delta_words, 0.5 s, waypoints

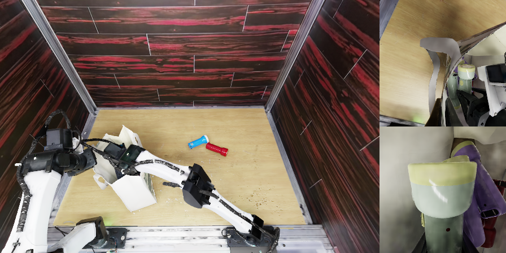R -285 778 354, -34 93 17, 85 22 47, 35. L -387 652 348, 3 88 48, 90 -23 37, 4. Camera 886, -1 78 63, 100 1 0

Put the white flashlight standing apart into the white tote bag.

R left 6 away 3 tipaway 2 tipleft 1 close 35 L right 0 tipaway 0 close 4
